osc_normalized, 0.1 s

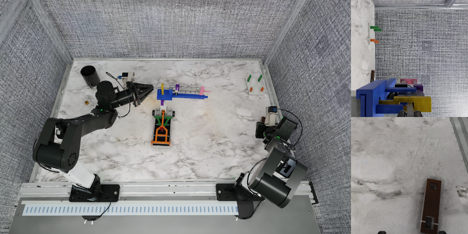R 291 -443 61, 74 -10 -67, -10 -99 4, 44. L 381 72 225, 43 -90 -1, -1 -2 100, 8. Camera -144 -15 923, 48 -2 -87, -1 -100 2

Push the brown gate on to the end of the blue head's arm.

[-0.005, -0.009, 0.001, 0.005, 0.005, -0.024, 0.08, 0.000, 0.000, 0.000, 0.000, 0.000, 0.000, 0.83]
